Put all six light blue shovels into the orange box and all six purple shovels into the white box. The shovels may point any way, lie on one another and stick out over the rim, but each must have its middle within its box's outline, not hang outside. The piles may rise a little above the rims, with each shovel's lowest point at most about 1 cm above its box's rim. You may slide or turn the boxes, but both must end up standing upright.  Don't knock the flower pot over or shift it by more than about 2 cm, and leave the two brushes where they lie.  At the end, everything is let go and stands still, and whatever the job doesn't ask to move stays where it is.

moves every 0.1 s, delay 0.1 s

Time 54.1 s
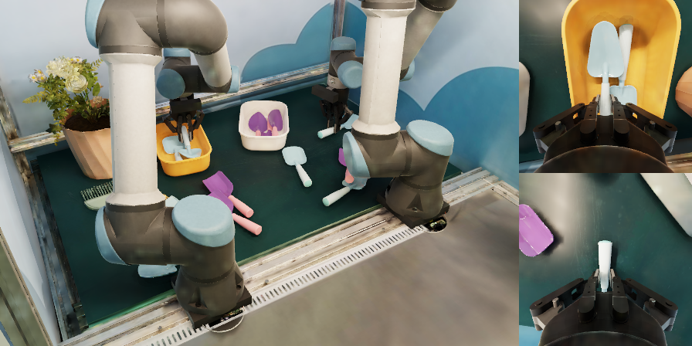C536 R563708588500600500433500574020 L441703562500600501405500467020

R470441494500513499490 L499497499500500500518
R453434490499519499490 L499490499500500500518
R431444485499529499490 L499473499499500500526
R413455480498536498490 L499458499500500500511
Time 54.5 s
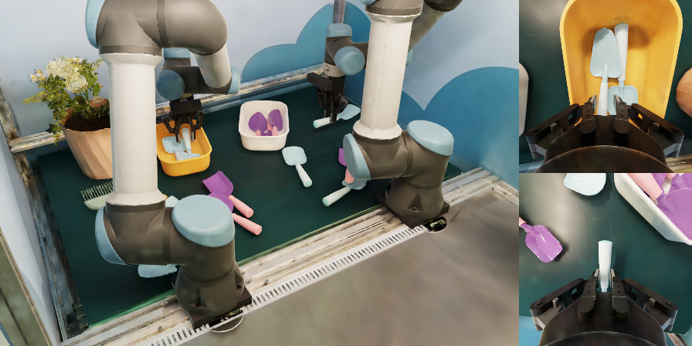C536 R558696587500600499440501580020 L440703561500600500405500467036

R400470477497542498490 L504453491498498500508
R391481475497545498490 L509453483497497499508
R386490474497547499490 L520464463495494498500
R384495473496547499490 L529476447492492497500
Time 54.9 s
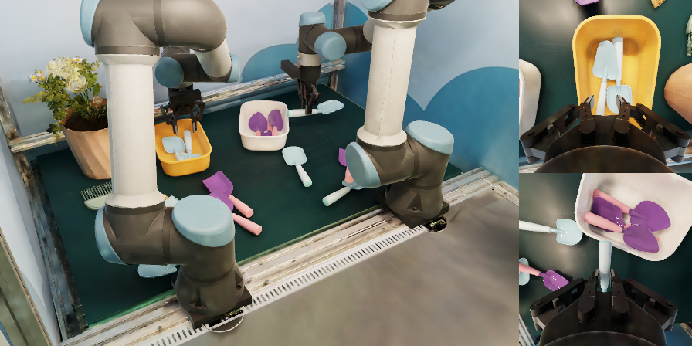C536 R539688583501600496464504593020 L441695560500600499406500467046

R383497472496548500490 L540486426489489495500
R382499472496548500490 L548492411487486494500
R382499472496548500490 L554496401486485493500
R382500472496548501490 L557497395485484492500
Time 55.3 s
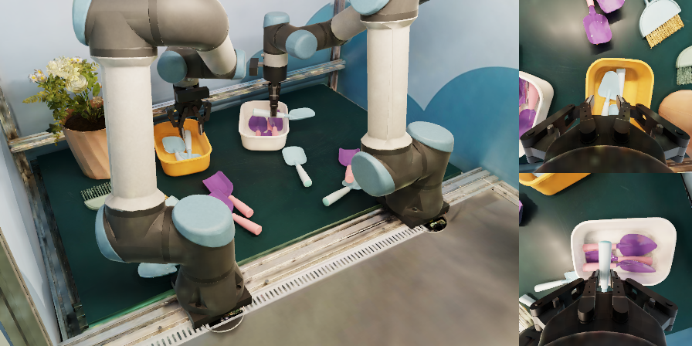C536 R508687576499600493508507599020 L450689544504599491409500458046

R382500472496548501490 L558498392485483492500
R382500472496548502490 L558499391485483491500
R382500472496548503490 L559499390485483491500
R381500471496548503490 L559499390485483490500
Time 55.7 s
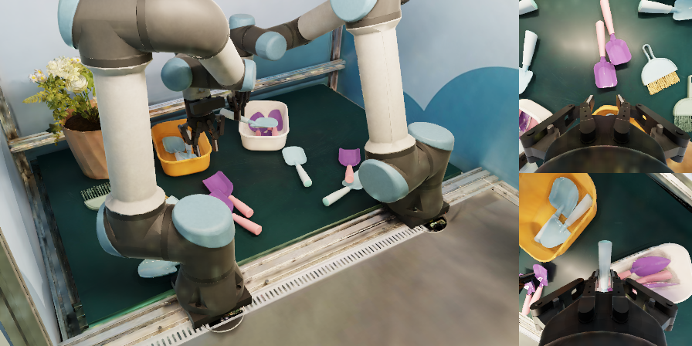C536 R480687570495599491547510588020 L464688519513597480416500446046

R382500471496548503490 L559502391485483489500
R382500472497548504490 L558505391486483489500
R391502474497544504490 L554514400487485489500
R401504476498540504490 L549522408489486490500
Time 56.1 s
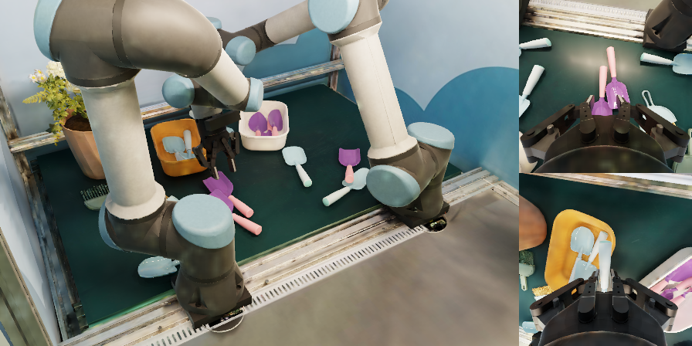C536 R453687563489599491577514562020 L479689493525592471424500435046

R421511481498532503490 L538523428491489492500
R439518485499524502490 L529522445493492494500
R460527490499516502490 L518516465496495496500
R476534494500509501490 L511510479498497498500
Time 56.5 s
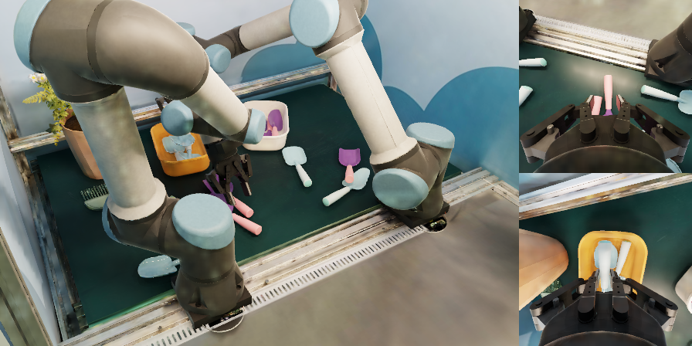C536 R433689558485599493591517537020 L489694474535588467431500428046

R487536496500505501490 L505505489
R493537498 L503502495
R496531499 L501501498
R498526499
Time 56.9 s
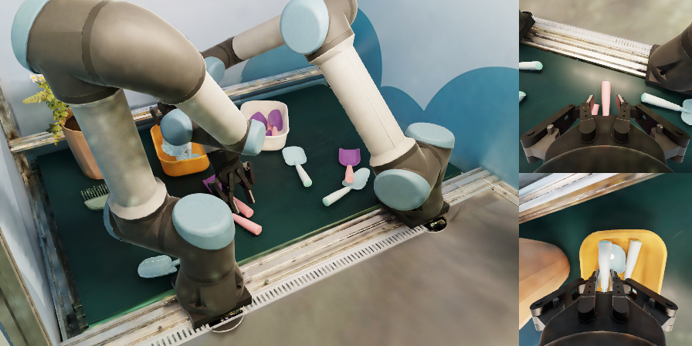C536 R429697557484598494593517532020 L491696470536587467432500426046

R499519498
R499514498
R499508498500499500518
R499504498500499500518
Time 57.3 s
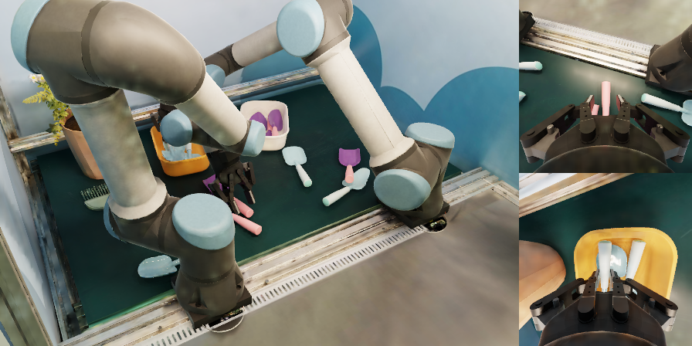C536 R428702558483598494593518531020 L491696470536587467432500426046

R500496498500499500518
R501489499500500500518
R510474498500500500520
R517459497501500500508
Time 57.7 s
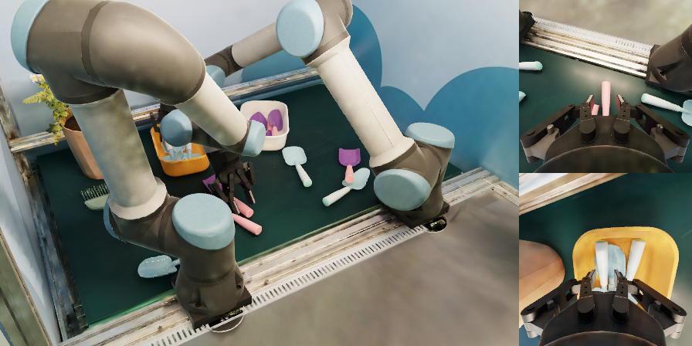C536 R429702557484598494593517532037 L491696470536587467432500426046

R535457492501501499508
R550459487501501498508
R570470480501502497500
R586481474502502496500
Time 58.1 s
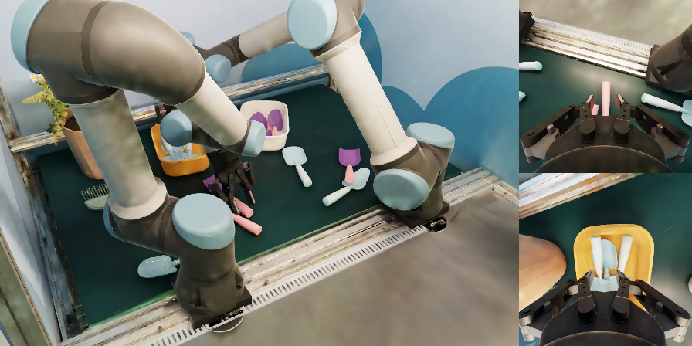C536 R436693556485599494594516531045 L491696470536587467432500426046

R597489469502503496500
R604493467502503496500
R607496465502503496500
R609497465502503496500
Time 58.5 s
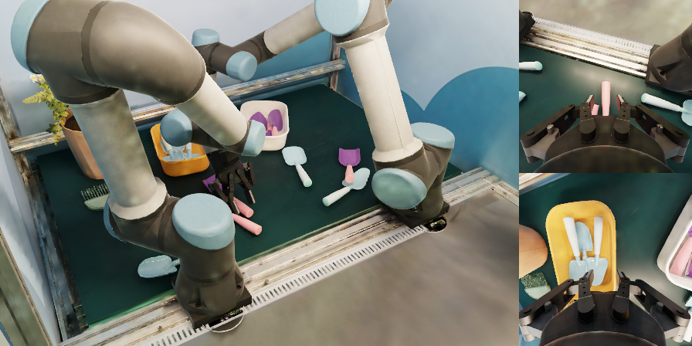C536 R458690549488599496595513529045 L491696470536587467432500426046

R610498464502503496500
R610498464502504495500
R610499464502504495500
R610500464502504495500
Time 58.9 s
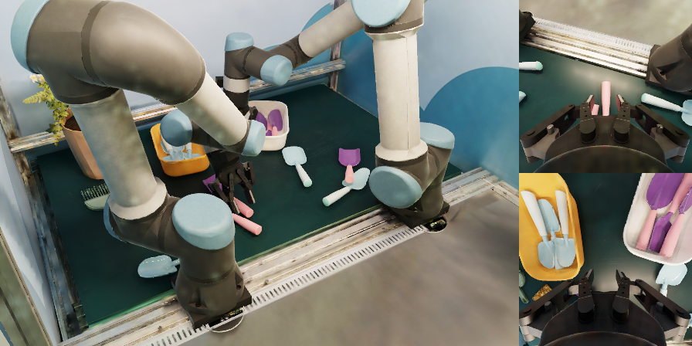C536 R484689541492600497596508527045 L491696470536587467432500426046

R609507464502503495500
R609513464502503496500
R600523467502503496500
R591531470501503496500
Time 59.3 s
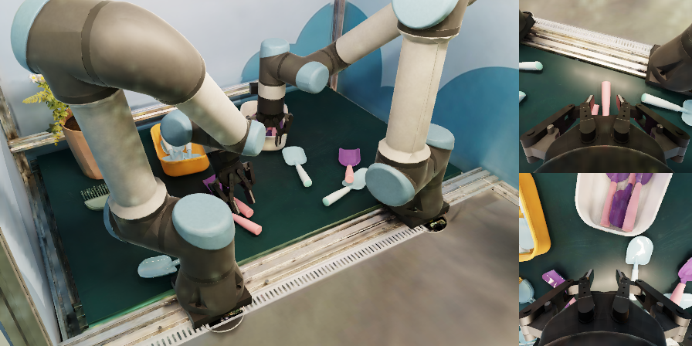C536 R507690534496600498597504524045 L491696470536587467432500426046

R571530476501502497500
R554527482
R535519488
R521511493
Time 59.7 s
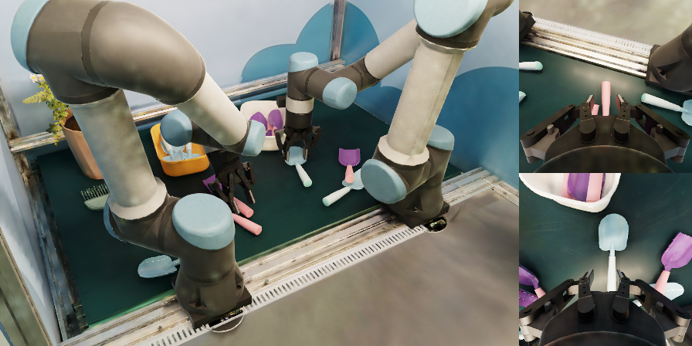C536 R529697526499600499598501522045 L491696470536587467432500426046

R511506497
R505502499
R502501500
hold
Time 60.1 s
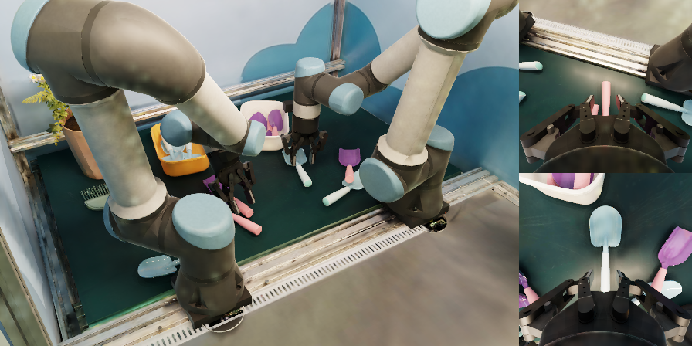C536 R533699525500600499598501522045 L491696470536587467432500426046

hold
hold
hold
hold
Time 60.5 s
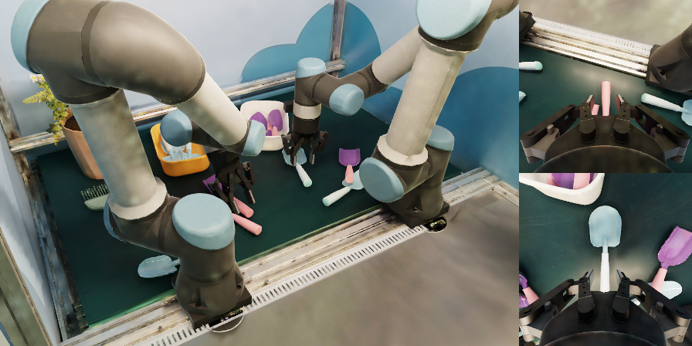C536 R533700525499600499598501522045 L491696470536587467432500426046

hold
R501505496 L502504496499501499500
R503511493501501499500 L504509493
R503521492 L508518489
R503528492 L511526486
R502529494 L513530485
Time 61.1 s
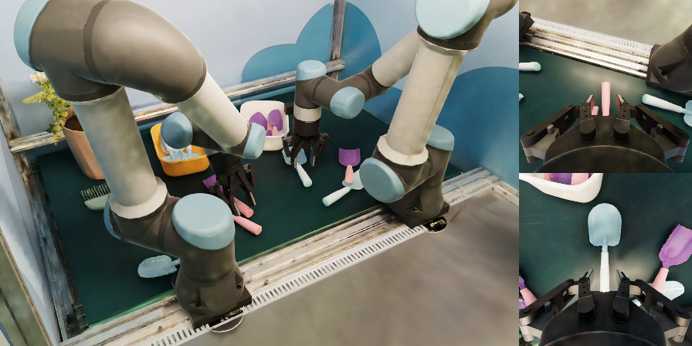C536 R533701525499600500598500522045 L491697470537587466432500427046

R501528496 L513531485
R501519497500500500460 L511526487
R500511498500500500460 L509522489
R500505498499500500460 L505513493500500500460
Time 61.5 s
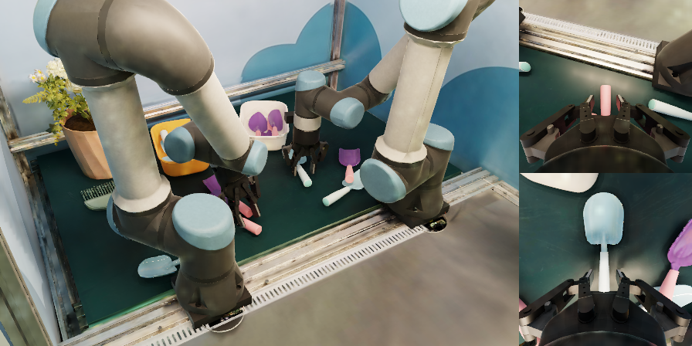C536 R534708524500600501598500521045 L495705466537587466432500427046

R500502498 L502506496500500500460
R500501498499500500469 L501502497499500500460
R500501498499500500479
R500501498499500499479 L500500498499500500462
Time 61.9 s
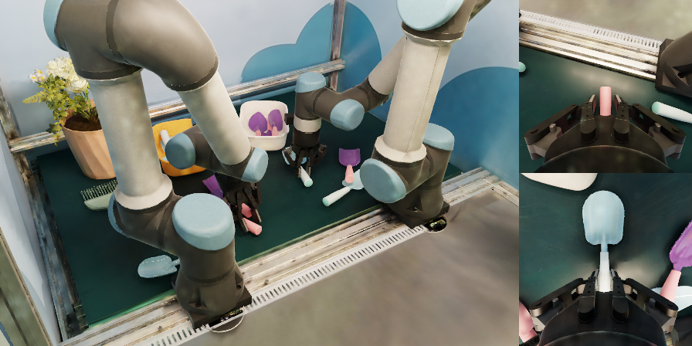C536 R534708523500600501598500521021 L496707465537587466432500427030

R500501498500500499479 L500500499500501500477
L500500499500501500478
L500500499500501500478
L500500499500500500478
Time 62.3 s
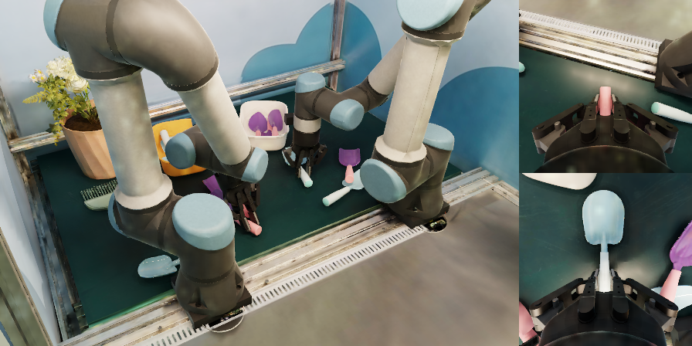C536 R534708523500600501598500521021 L496707465537586466432500427022

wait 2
R500494499
R501488499
R501470498
R500453499
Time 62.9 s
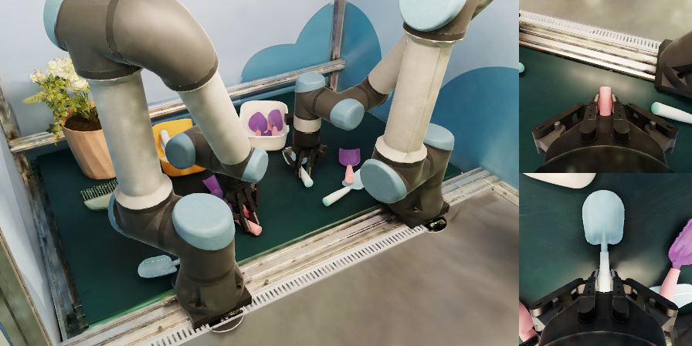C536 R534708523501600500598499521021 L496707465537586466432500427022

R491442501
R482435503500499501490
R460445508
R441457513500497501490
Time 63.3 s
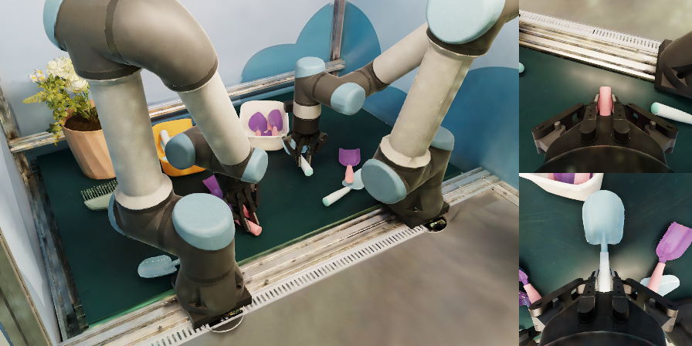C536 R532696523501600500598499521021 L496707465537586466432500427022

R420472519500496501490
R403483523500496500490
R392491526500495500490
R385496527500495500490
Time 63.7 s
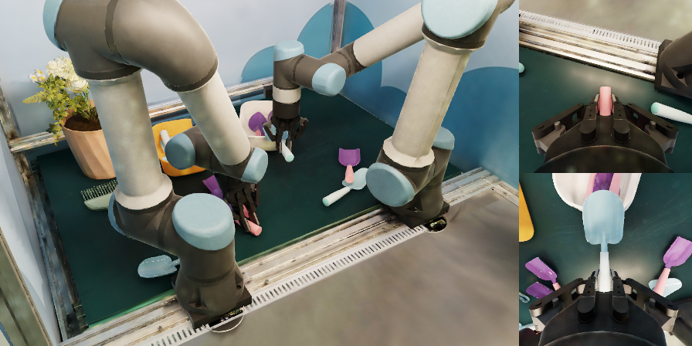C536 R516688527500600500597500524021 L496707465537586466432500427022

R382499528500495500490
R381500528500495500490
R381501528500495500490
R381501528500495500490
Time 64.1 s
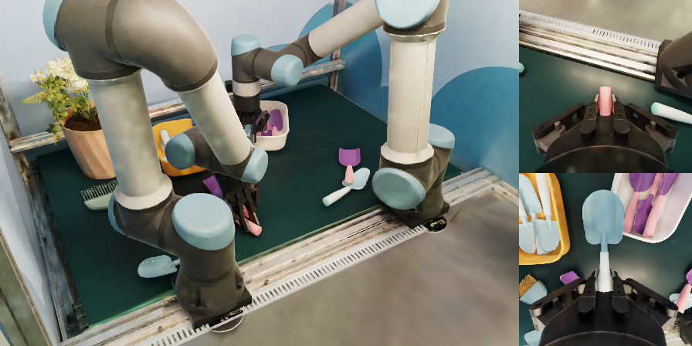C536 R488687533501600499596499528021 L496707465537586466432500427022

R390503526500496500490
R399505524500496501490
R421512518
R439519514
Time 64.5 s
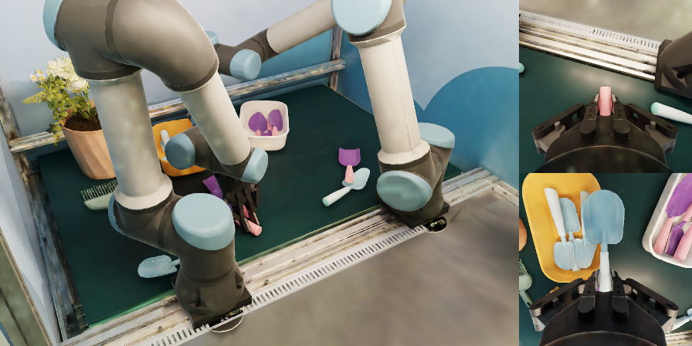C536 R462687540501600499595500531021 L496707465537586466432500427022

R461526509
R476531505
R486530503
R492527502
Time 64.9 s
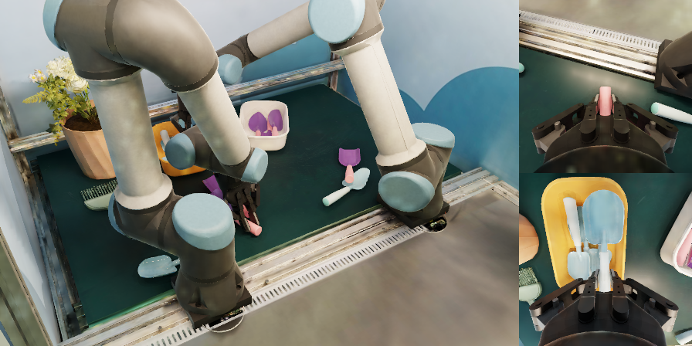C536 R451692542500600499595500533021 L496707465537586466432500427022

R495519501
R497513500
R498508500500500500517
R499504500500500500517
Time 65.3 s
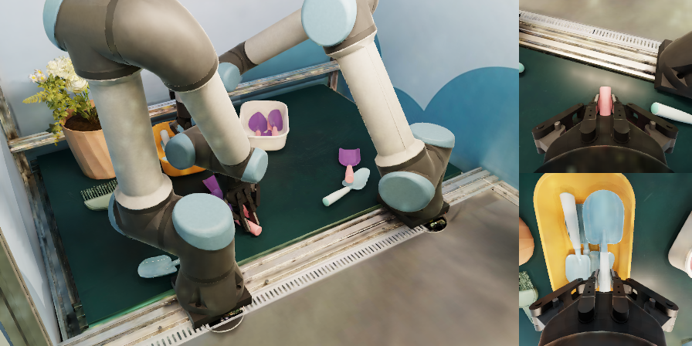C536 R450698542500600499595500533021 L496707465537586466432500427022

R499496500500500500517
R499489500500500500517
R506476499500501499519
R512465498500501499508
